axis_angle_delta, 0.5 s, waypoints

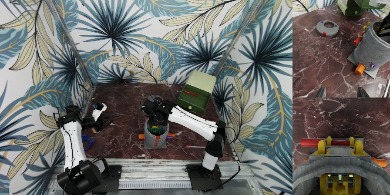R 245 -14 192, 27 0 -96, 2 -100 0, 46. L 238 265 253, 45 -74 -50, -78 -60 19, 39. Camera -99 68 890, 61 -2 -79, -1 -100 2

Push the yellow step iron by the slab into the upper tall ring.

right position: 0.4 0.1 0.0; rotation: 0.03 0.73 -0.69 0.4; gripper: 0.2
left position: 0.1 0.0 0.0; rotation: -0.68 0.37 0.64 0.2; gripper: 4.0
